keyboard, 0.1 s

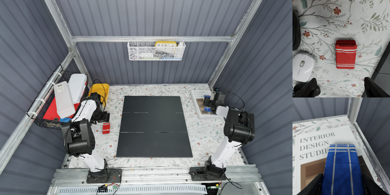R 510 796 614, 23 59 77, 96 -4 -26, 61. L -304 793 415, -4 100 0, 99 4 14, 78. Camera 887, 0 78 63, 100 -1 0

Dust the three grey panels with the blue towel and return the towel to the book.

R> f10 s1 x7
